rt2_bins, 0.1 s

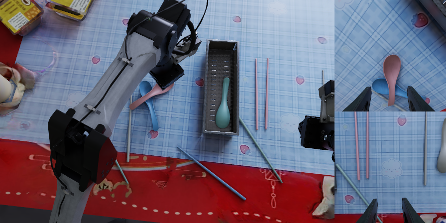R 349 -322 116, 41 0 -91, 1 -100 0, 37. L 463 48 83, 11 -3 -99, -72 -70 -5, 52. Camera 153 -3 754, 30 4 -95, 11 -99 -1

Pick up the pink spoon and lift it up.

0 128 128 128 128 128 128 149 128 128 128 128 128 128 112
